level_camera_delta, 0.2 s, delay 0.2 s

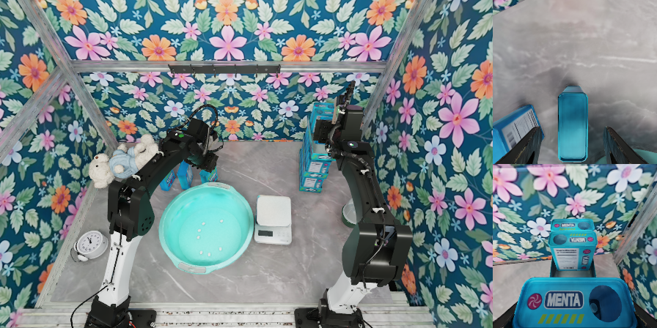R 281 585 631, 9 46 89, 99 0 -10, 79. L -151 781 630, 19 90 39, 90 1 -44, 60. Camera 905, 0 78 63, 100 0 0

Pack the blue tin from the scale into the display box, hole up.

R501509547501500500493 L500500500500500500499
